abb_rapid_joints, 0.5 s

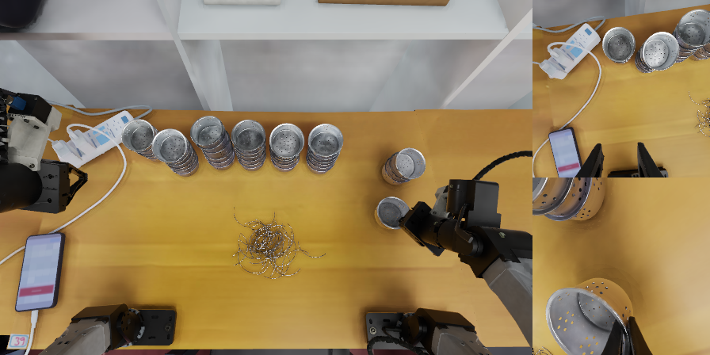R joints -6 65 34 -39 -8 36, 230 -310 63, 34 10 -93, -59 -75 -30, 8. L joints 5 69 87 -81 3 11, 248 323 291, 46 -1 -89, -10 -99 -4, 33. Camera 99 11 699, 35 0 -94, 1 -100 0
T_ROB_R: MoveAbsJ [-5.8,64.6,33.7,-39.4,-7.8,35.8], vmax, fine, tool0;
T_ROB_R: g_MoveTo 7.8;
T_ROB_L: MoveAbsJ [5.2,68.7,87.4,-81.4,2.9,10.8], vmax, fine, tool0;
T_ROB_L: g_MoveTo 32.9;

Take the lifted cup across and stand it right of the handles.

T_ROB_R: MoveAbsJ [-5.9,67.6,28.3,-31.0,-8.1,35.4], vmax, fine, tool0;
T_ROB_R: g_MoveTo 0.0;
T_ROB_L: MoveAbsJ [5.3,69.1,88.0,-79.9,4.0,7.2], vmax, fine, tool0;
T_ROB_L: g_MoveTo 33.6;
